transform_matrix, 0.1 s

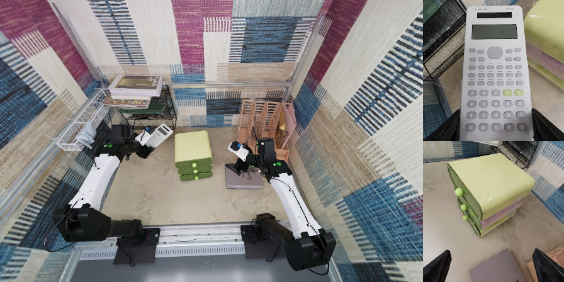R 279 -162 275, 49 72 -50, 86 -49 15, 90. L 385 270 262, 68 -20 -71, -57 -75 -34, 78. Camera -123 -54 893, 63 -2 -77, -3 -100 0
right matrix: 0.139 0.861 0.489 0.279 0.501 -0.488 0.715 -0.162 0.854 0.146 -0.499 0.275; gripper: 0.090
left matrix: 0.463 -0.573 0.676 0.385 -0.635 -0.747 -0.197 0.270 0.618 -0.338 -0.710 0.262; gripper: 0.078

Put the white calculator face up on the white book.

right matrix: 0.046 0.885 0.464 0.278 0.603 -0.395 0.693 -0.140 0.796 0.248 -0.552 0.285
left matrix: 0.264 -0.740 0.618 0.374 -0.738 -0.568 -0.365 0.232 0.621 -0.360 -0.696 0.287; gripper: 0.067
